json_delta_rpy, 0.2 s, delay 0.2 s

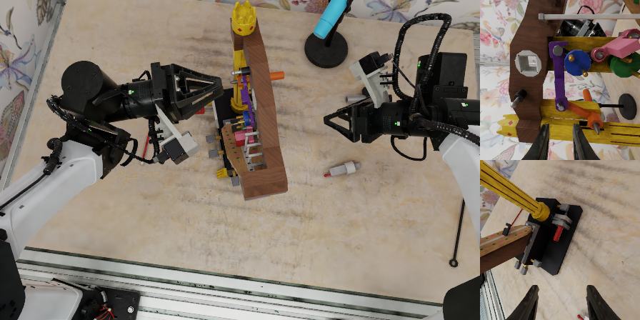R 427 -152 157, 20 74 -65, 58 -62 -53, 47. L 400 76 279, 28 -96 4, 1 -4 -100, 23. Camera 159 1 764, 25 4 -97, 13 -99 -1

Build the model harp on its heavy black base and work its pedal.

{"right": {"position": {"x": -3.1, "y": -5.7, "z": -4.7}, "rotation": {"roll": -1.0, "pitch": 6.2, "yaw": -5.3}}}
